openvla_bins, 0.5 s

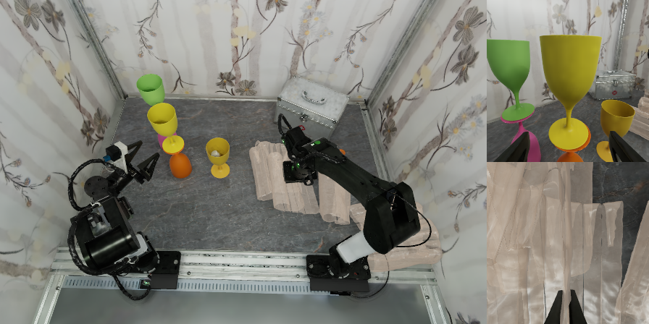R 177 54 948, -2 32 95, 100 -5 3, 6. L -298 -35 857, 61 -72 33, 79 51 -33, 74. Camera 951, 1 -53 -85

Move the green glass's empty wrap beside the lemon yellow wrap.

127 129 128 128 128 126 230 128 128 128 128 128 128 202
